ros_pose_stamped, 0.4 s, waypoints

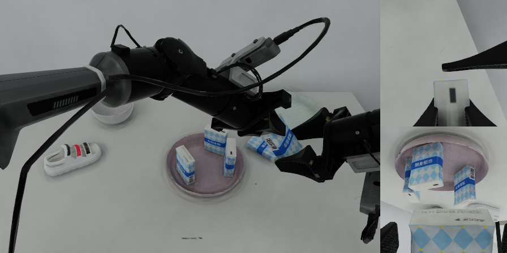R 316 -146 179, 38 59 -71, -85 53 -1, 77. L 335 -115 203, 9 -79 -61, -38 -59 71, 16. Camera 15 26 527, 71 0 -70, 0 -100 0
right_pose: {position: {x: 0.3160, y: -0.1462, z: 0.1791}, orientation: {x: -0.453, y: 0.806, z: 0.180, w: 0.336}}
right_gripper: {position: 0.0773}
left_pose: {position: {x: 0.3351, y: -0.1151, z: 0.2030}, orientation: {x: 0.884, y: -0.155, z: 0.123, w: 0.424}}
left_gripper: {position: 0.0157}

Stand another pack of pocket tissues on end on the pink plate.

right_pose: {position: {x: 0.3070, y: -0.1695, z: 0.2018}, orientation: {x: -0.489, y: 0.787, z: 0.169, w: 0.337}}
right_gripper: {position: 0.0778}
left_pose: {position: {x: 0.3368, y: -0.1121, z: 0.2026}, orientation: {x: 0.885, y: -0.158, z: 0.126, w: 0.419}}
left_gripper: {position: 0.0000}
